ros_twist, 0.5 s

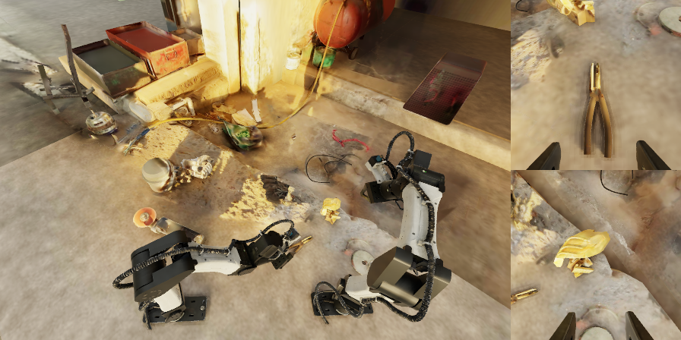R 295 -388 243, 48 9 -87, 17 -98 -1, 39. L 175 -111 74, 37 -71 -59, -88 -47 1, 57. Camera -120 35 873, 64 -4 -77, -3 -100 2

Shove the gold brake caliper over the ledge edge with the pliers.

right_twist: {linear: {x: 0.000, y: 0.000, z: 0.000}, angular: {x: 0.00, y: 0.00, z: 0.00}}
right_gripper: {position: 0.040}
left_twist: {linear: {x: -0.006, y: 0.008, z: 0.074}, angular: {x: -0.03, y: -0.01, z: 0.00}}
left_gripper: {position: 0.059}
